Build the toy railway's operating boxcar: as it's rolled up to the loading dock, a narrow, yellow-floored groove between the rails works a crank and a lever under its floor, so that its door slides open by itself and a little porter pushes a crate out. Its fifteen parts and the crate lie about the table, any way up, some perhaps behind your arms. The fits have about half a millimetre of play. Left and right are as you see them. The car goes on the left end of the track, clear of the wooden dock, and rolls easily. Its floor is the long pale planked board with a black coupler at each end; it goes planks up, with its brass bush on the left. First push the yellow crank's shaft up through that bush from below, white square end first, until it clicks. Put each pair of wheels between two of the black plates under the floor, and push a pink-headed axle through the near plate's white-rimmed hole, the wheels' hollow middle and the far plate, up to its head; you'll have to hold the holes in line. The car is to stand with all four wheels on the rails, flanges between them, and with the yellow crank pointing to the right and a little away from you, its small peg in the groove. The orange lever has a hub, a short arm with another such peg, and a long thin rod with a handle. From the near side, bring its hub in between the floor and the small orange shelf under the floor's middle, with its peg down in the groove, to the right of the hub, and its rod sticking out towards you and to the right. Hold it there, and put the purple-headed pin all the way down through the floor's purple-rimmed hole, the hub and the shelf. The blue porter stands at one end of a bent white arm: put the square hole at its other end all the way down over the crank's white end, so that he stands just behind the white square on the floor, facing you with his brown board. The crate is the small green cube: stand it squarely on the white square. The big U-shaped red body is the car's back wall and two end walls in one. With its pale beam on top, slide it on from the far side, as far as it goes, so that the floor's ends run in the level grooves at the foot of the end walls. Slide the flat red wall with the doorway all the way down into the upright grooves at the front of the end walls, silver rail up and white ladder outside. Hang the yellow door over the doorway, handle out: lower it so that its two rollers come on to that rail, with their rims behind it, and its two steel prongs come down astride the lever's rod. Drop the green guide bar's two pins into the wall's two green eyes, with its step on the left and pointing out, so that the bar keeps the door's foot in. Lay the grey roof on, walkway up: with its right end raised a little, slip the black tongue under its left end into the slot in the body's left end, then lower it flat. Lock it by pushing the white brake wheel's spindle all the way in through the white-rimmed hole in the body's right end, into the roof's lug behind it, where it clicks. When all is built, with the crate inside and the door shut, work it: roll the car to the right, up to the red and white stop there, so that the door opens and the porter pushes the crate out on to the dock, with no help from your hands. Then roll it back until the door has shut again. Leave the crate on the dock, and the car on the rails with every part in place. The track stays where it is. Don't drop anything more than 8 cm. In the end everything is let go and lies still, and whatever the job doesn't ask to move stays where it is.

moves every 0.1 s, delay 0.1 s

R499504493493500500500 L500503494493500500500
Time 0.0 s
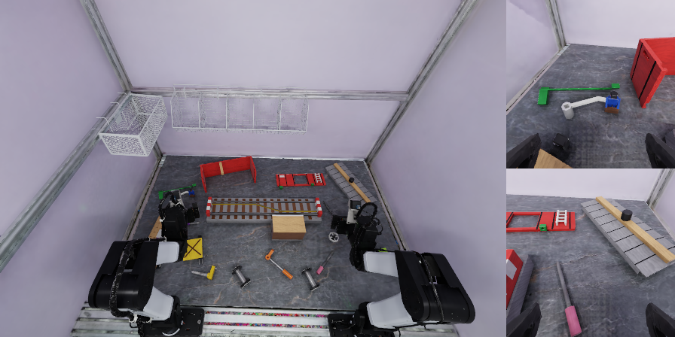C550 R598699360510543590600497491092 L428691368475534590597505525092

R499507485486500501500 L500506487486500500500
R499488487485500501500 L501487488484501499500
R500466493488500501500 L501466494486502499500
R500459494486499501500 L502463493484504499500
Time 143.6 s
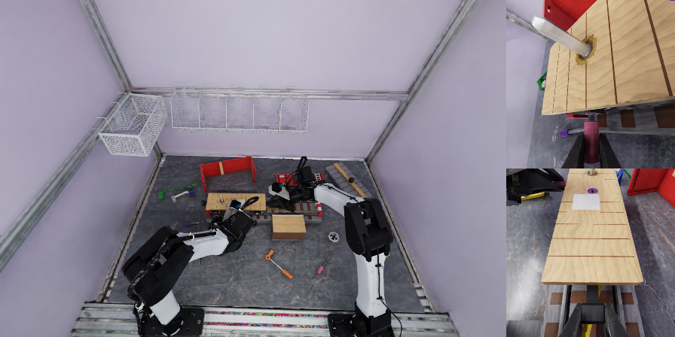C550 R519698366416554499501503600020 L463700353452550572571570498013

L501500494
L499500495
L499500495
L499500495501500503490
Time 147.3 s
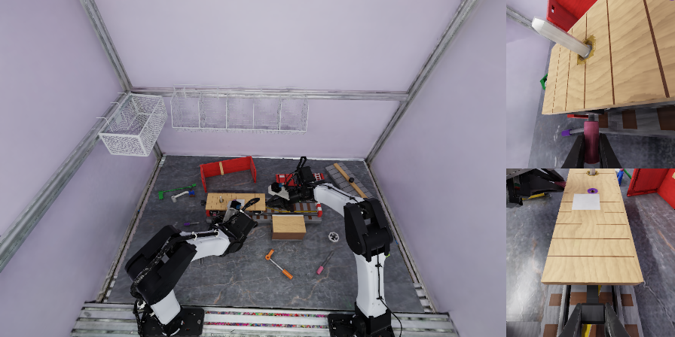C550 R518698366416554500501502600020 L462700353450548572570572501013

L501499492
L501499492
L501499493
L500500495
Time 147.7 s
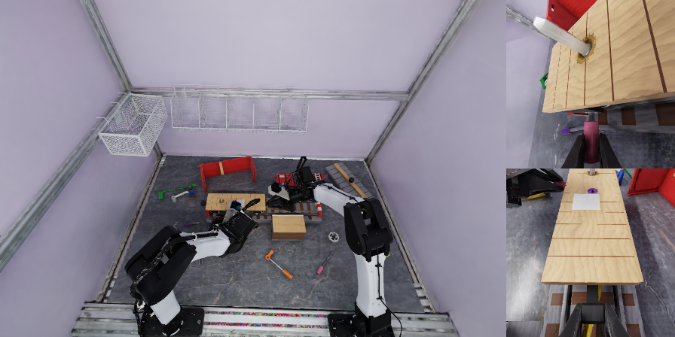C550 R518698365416554499501503600020 L462700352450548572570572500013

L500500497
hold
hold
hold
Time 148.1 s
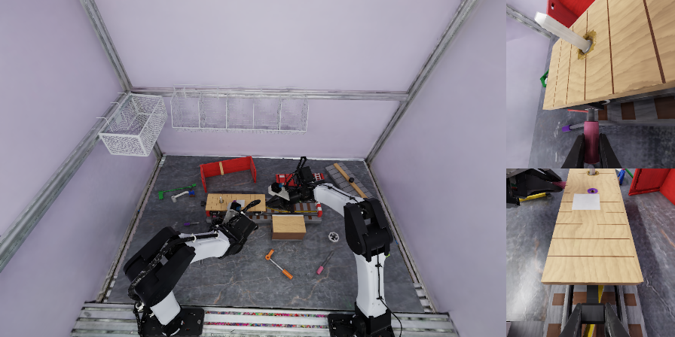C550 R518698365416554499501504600020 L462700351450548572570572500013

hold
L500500503
L500500506
L501500508
L502500510500501499490
L502500511
L501500513
L502500511
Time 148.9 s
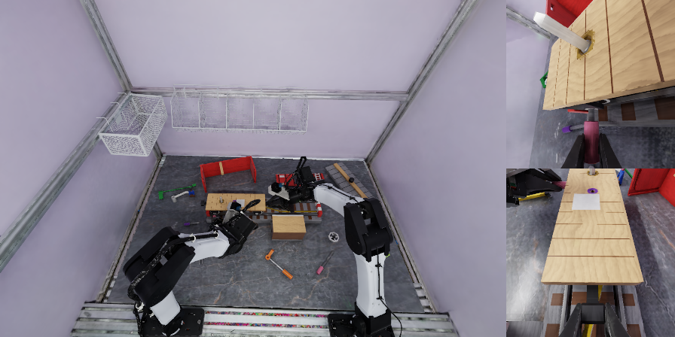C550 R518698366416554499501503600020 L462700352451549572569572499013

L502500510
L502500509
L502500509
L502500509
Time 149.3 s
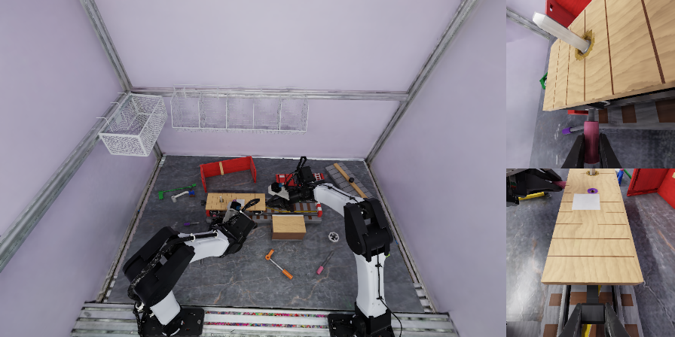C550 R518698366416554500501502600020 L462700352451549572569572499013

L502500509
L502500508
L502500507
L502500505
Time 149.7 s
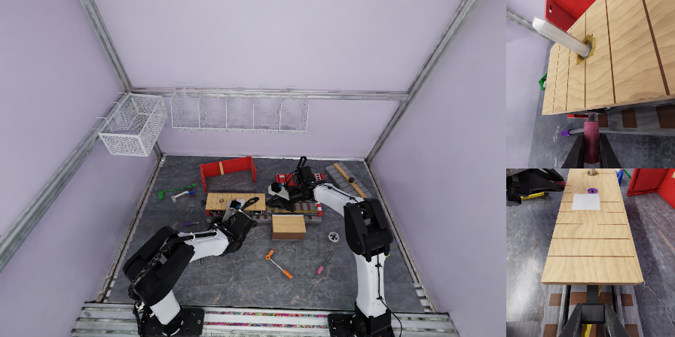C550 R518698366416554500501502600020 L462700353451549572570571499013

L502500504
L502500504
L503500504
L502500498500500500490
L501501493499500501490
L502500492500500500490
L503500491
L501500492
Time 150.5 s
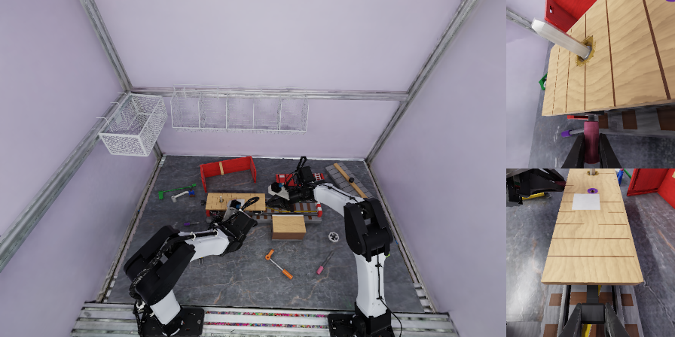C550 R518698366416554500501502600020 L462700354451549572570571499013

L501500492
L501500492
L501500492
L501500492
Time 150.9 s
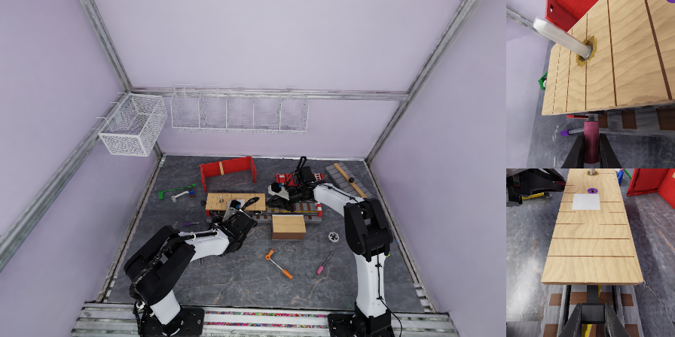C550 R518698366416554499501502600020 L462700353451549572571571500013

L500500493
L500500495
L500500497
L500500497
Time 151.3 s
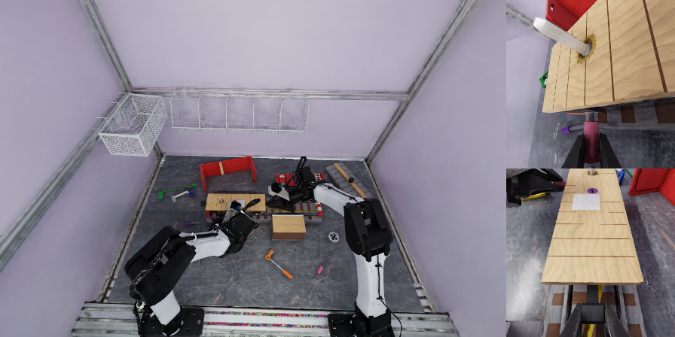C550 R518698365416554499500503600020 L462700352450549572570572500013

L499500498
hold
hold
hold
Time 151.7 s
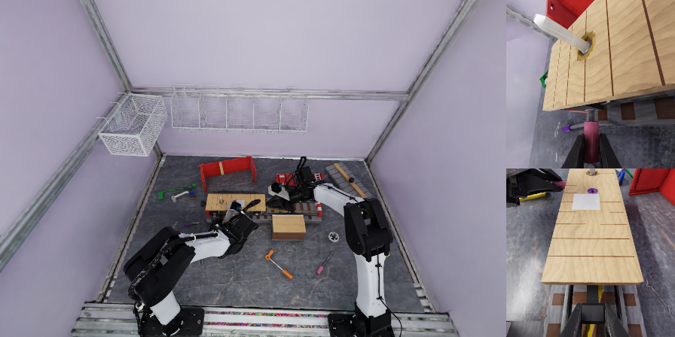C550 R518698365416554499500503600020 L462700351450549572570572499013

hold
hold
L500500504501500499490
L501500507
L501500509
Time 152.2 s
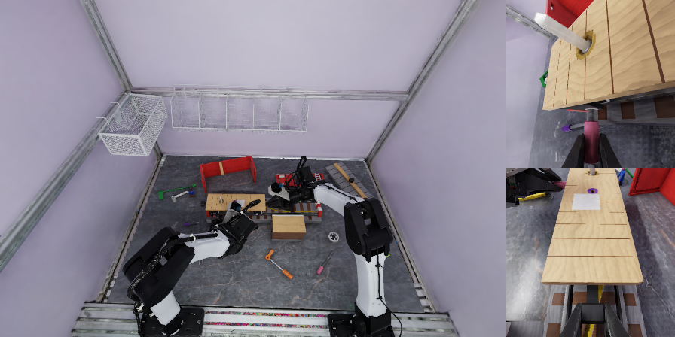C550 R518698365416554499500503600020 L462700351450549572570572499013

L501500511
L501500512
L501501513
L501501511
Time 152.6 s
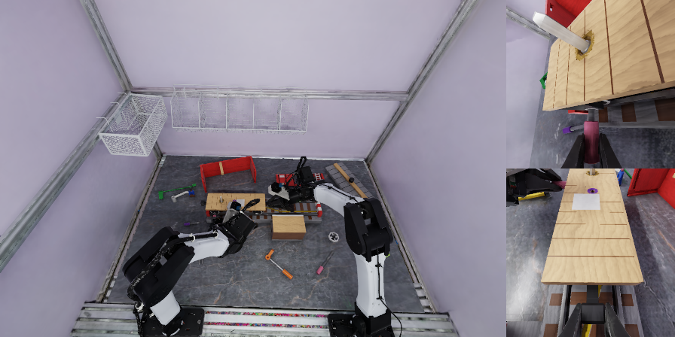C550 R518698366416554500501502600020 L462700352451549572569572499013

L502501510
L502501509
L502501508
L502501508
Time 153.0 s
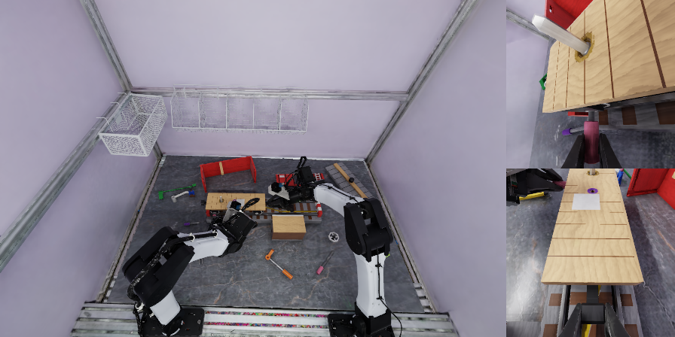C550 R518698366416554500501502600020 L462700353451549572570572498013

L502501509
L502501508
L502500506
L502500504
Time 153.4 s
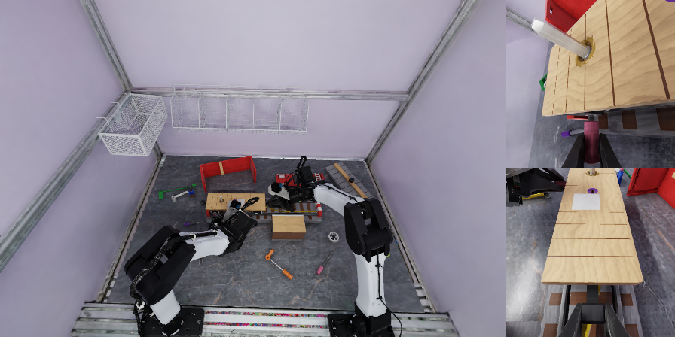C550 R518698366416554500501502600020 L462700354451549572570572499013

L502500504
L501499504
L501498504
L501497505502500499490
L502496507
L502495509503500498490
L503494510504500497490
L503495510504500497490
L503494510504499497490
L503495510504499497490
L503495510504499497490
L502496509503500498490
L502497507502500498490
L502499505501500499490
L501500504500500499490
L501500504
L501500504
L501500504
L501500504
L501500504
L501500504
L501500504
L501500504
L500500503
L498500501500500500490
L498500502
L497500502
L497500503500499501490
L497500504
L497500504
L497500504
L498500504
L498500504
L498500504
L498500504
L498500503
L498500503
L498500503
L498500503
L498500503
L498500503
L497502501499500501490
L496503500
L496503500
L496503500
L496503500
L496503500
L496503500
L496503500
L496503499
L496503500
L496503500
L496503499
L496503499498500501526
L496503499498500501526
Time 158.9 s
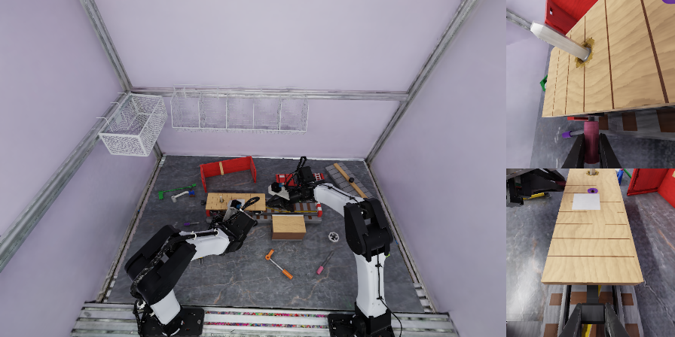C550 R518698366416554499501502600020 L462700354451548572569572499015

L496503499498500502520
L496505496497500502500
L497505494496500502500
L497505494496500502500
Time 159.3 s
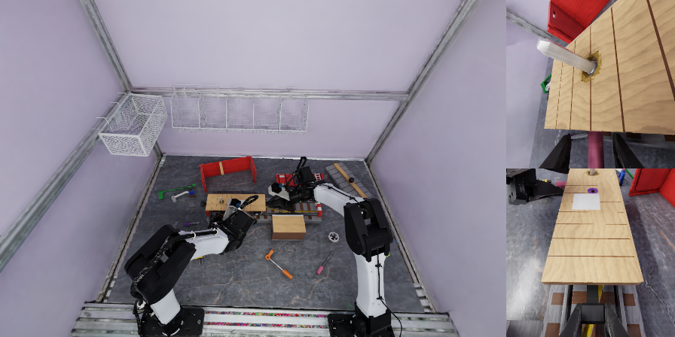C550 R518698365416554499500502600020 L462699355451547573569572500037

L497505494496500502500
L498505496497500501500
L499504497
L500503498
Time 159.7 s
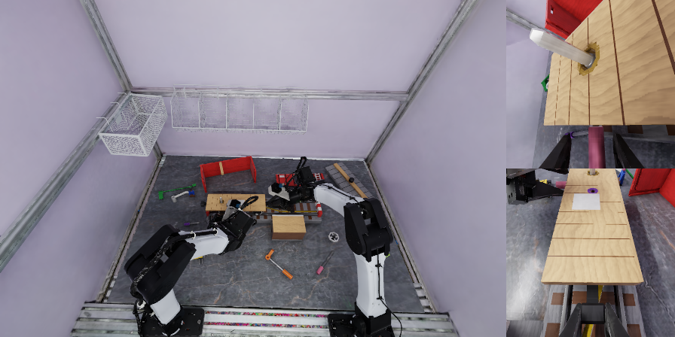C550 R518698365416554499500502600020 L461700354450548572568573498037

L500502499
L501502499
hold
hold
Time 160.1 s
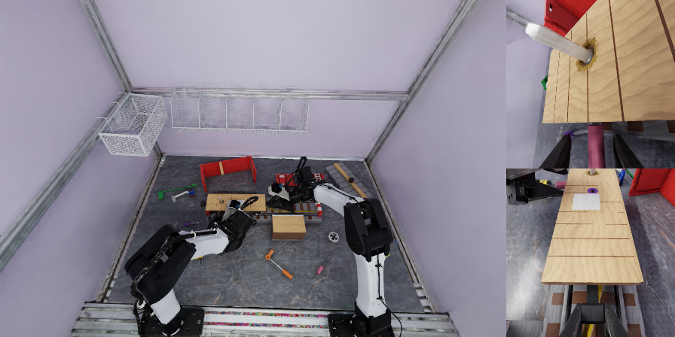C550 R518698365416554499500502600020 L461700354449549571568574498037

hold
hold
hold
R503497501494502497490 L502498493499500502500
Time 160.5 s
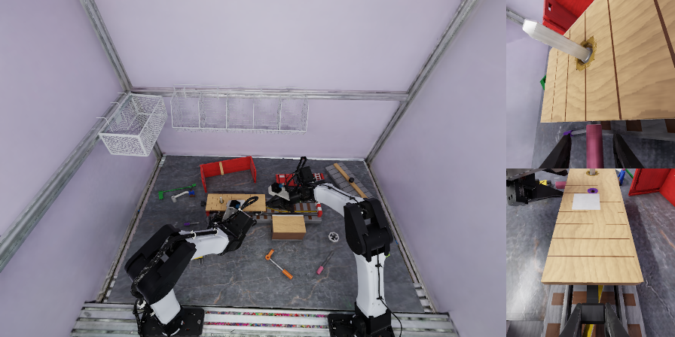C550 R518698365416554499500503600020 L461700354450549571568573498037

R507493500488504493490 L503496486497500503500
R509483502485507489490 L504492480496500505500
R512477505483509487490 L505486477496500506500
R516469506484512485490 L517476482502500501500
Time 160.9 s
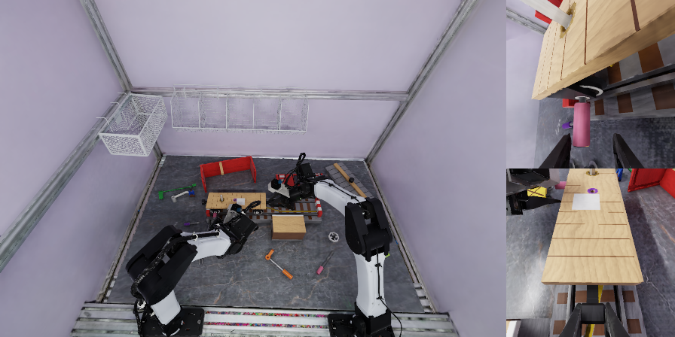C550 R519694365419558496504512599020 L462702349449551569566575493037

R520464509485515483490 L527468487508501495500
R527458510489520482490 L546463491509507492500
R533452512492523481490 L557463492506513492500
R540451511497527481490 L567465486501520494500
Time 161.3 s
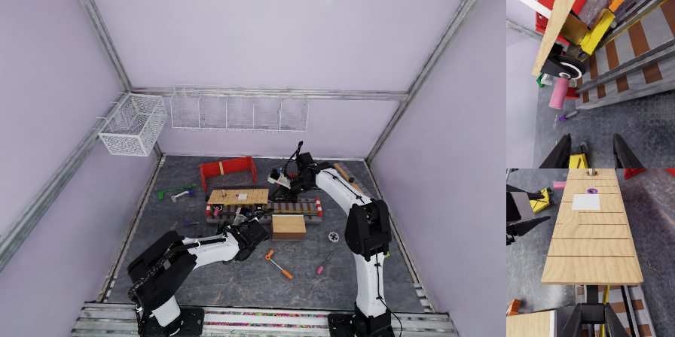C550 R522684365426567493516527595020 L474696344456552573569572489037

R546446504499528480490 L571468478496524495500
R548443494501529483490 L570474464489527498500
R542437489505527487490 L567478454483529500500
R543442487509528489490 L560487442477528502500
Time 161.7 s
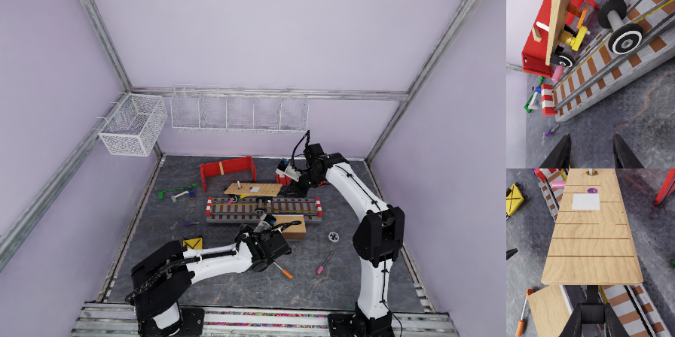C550 R534675364442582505547528584020 L498689336479558579567567469037

R544450482509528491490 L554495433472527503500
R544460477510527492490 L557506432469521498505
R543464478511527493490 L563518434467514494505
R542470477513525494490 L573528449469504487500
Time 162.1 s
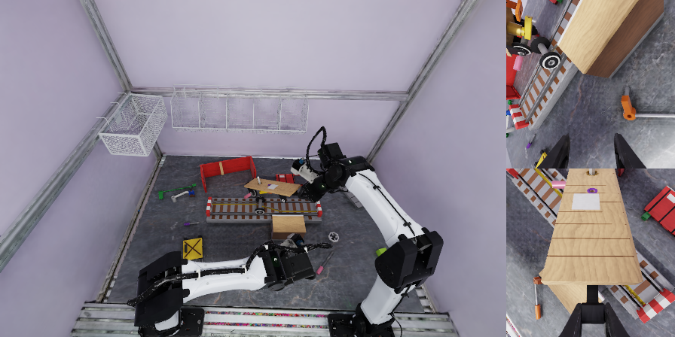C550 R547665354458589518571520568020 L519687316501576565557553437040

R541473478515525495490 L581531461472497480500
R540479476515523495490 L582528476478491475500
R538484475514521496490 L583523486482489472500
R534490477512519496490 L572516493487489474500
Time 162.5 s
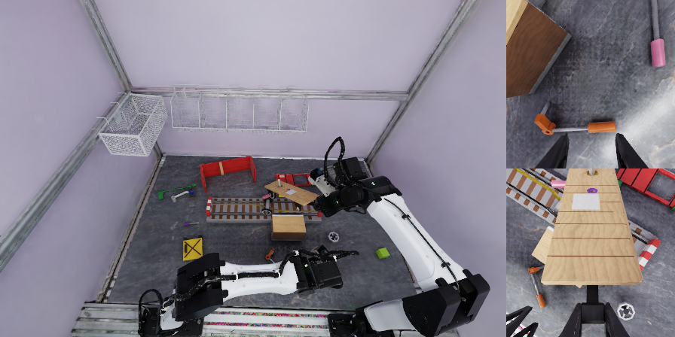C550 R558663341470590530586512550020 L543698304513589543564526428041

R531492482512517496490 L563511497490491477500
R525490490513514497490 L543504498493493484500
R522489494512512497490 L530500499496496488500
R517490498511509498490 L518496499498498492500
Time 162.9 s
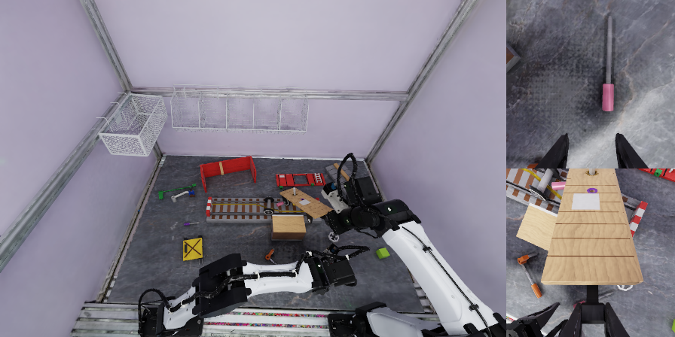C550 R565665330478591536593508537020 L559704302524590536574507433041

R514491502510507498490 L513495500499499494500
R511488507510505498490 L510495500500500496500
R509486510510504498490 L509495500500500497500
R508486512510503498490 L508496500
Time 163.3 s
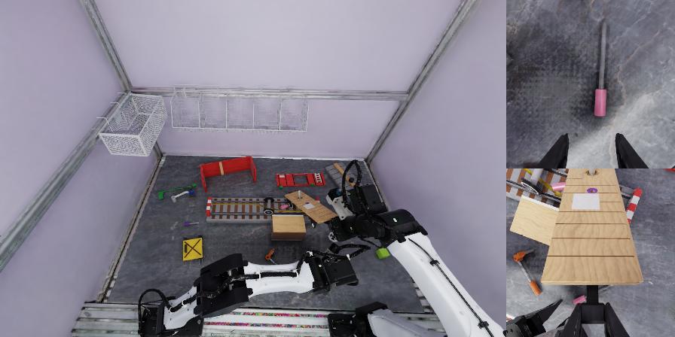C550 R567667327480591537594507533020 L561704302527590535575503434041

R507485513510503498490 L508496500
R507485513510503498490 L506497500
R507485513510503498490 L504498500
R506485512510502498490 L503499499
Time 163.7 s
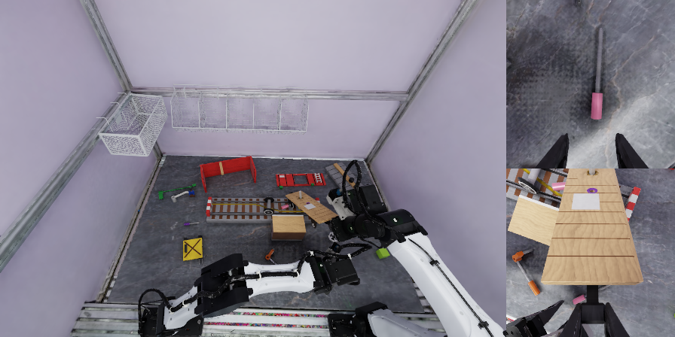C550 R568667327481591537595506532020 L562703302528589535575502434041

R503486512509501499490
R500489510508500500490
R498492508505499501490
R498494506503499501490
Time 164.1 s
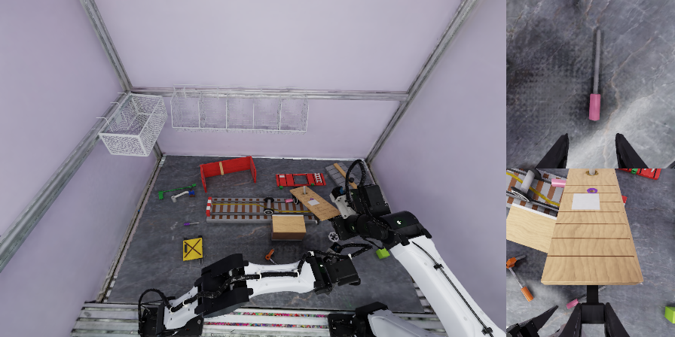C550 R570665329485589543595502530020 L563703302529589535575501434041

R498496503
R498496502
R498497501
R498497501
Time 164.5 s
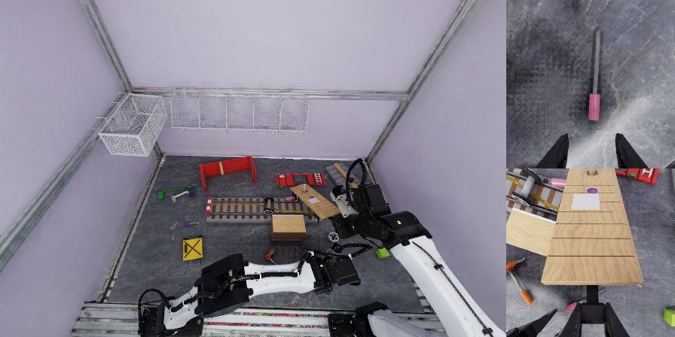C550 R570664330485588544596502529020 L563703302529589535575501434041

R498497501
R498497501
R498499501
hold
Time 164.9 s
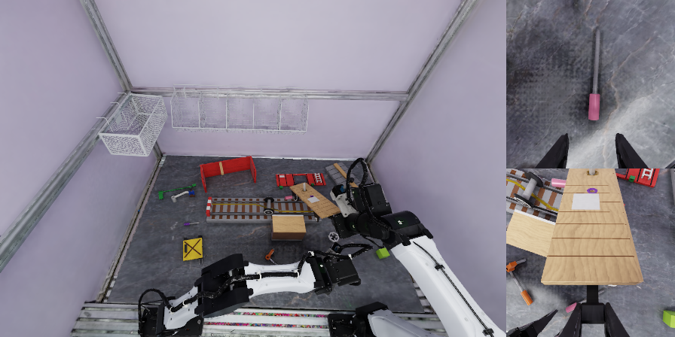C550 R570663330484588545595502530020 L563703302529589535575501434041

hold
hold
hold
hold
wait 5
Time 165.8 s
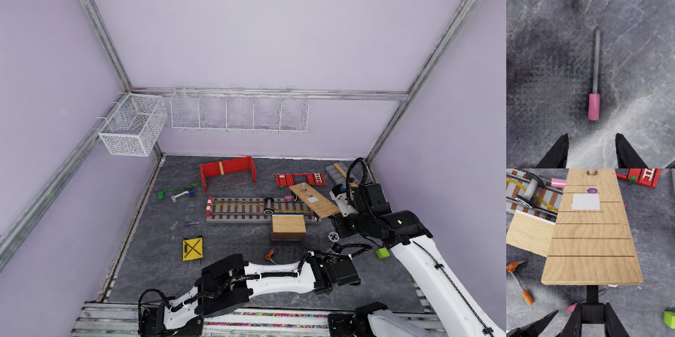C550 R570663330484588545595502530020 L563703302529589535575501434041

hold
L505509503500504499508
L510517505499507498508
L510525508499507499500
L507530509499505501500
L501528511499502502500
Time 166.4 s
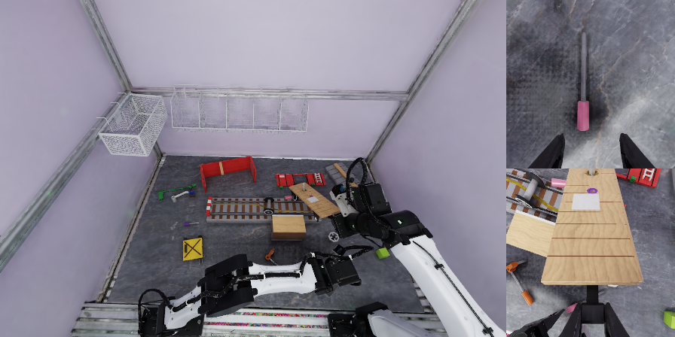C550 R570663330484588545595502530020 L567707301532589532572499430048

L498522511500501503500
L498511508
L499504506
L499500506
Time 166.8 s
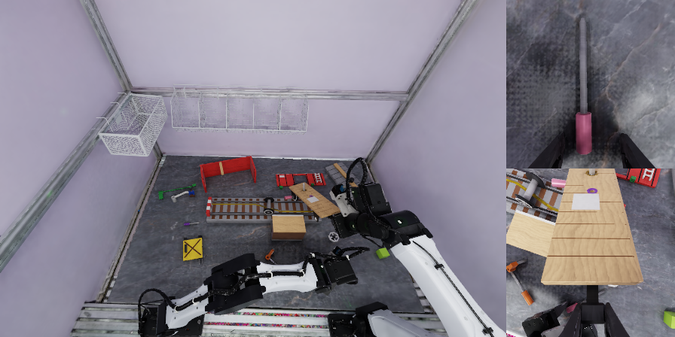C550 R570663330484588545595502530020 L567714303530590531570501429048

L499500506
L499500506
L498500506
L498500505
L498500504
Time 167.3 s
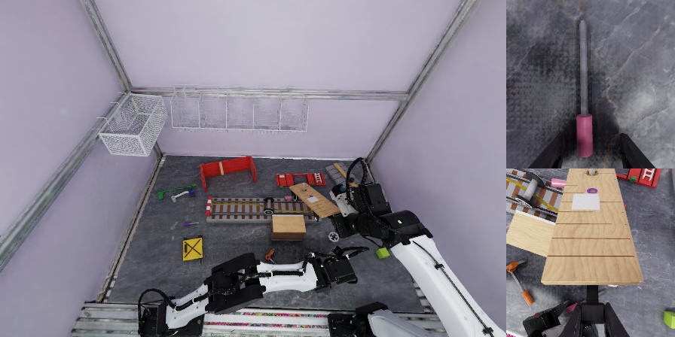C550 R570663330484588545595502530020 L567714304530590532570501429048

L499500502
hold
hold
hold
L499500499499500500460
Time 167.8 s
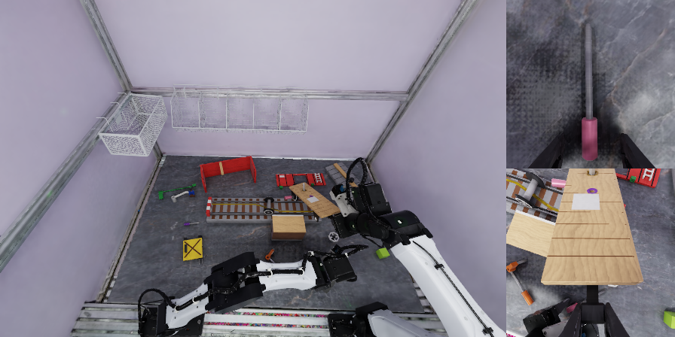C550 R570663330484588545595502530020 L567714304530590532570501429048

L500500499499500500460
L499500499500500500470
L499500500500500500488
L500500499500500500488
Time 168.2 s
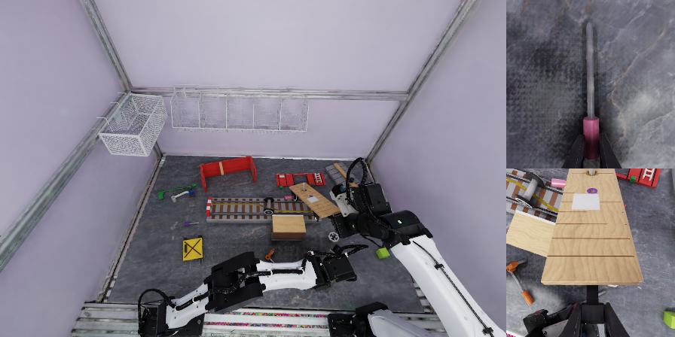C550 R570663330484588545595502530020 L567714304530590532570501429012

L500500499500500500488
L497489499500500501490
L494477499500500503490
L497471499500500501490
L502467501501500498490
L503471501501500497490
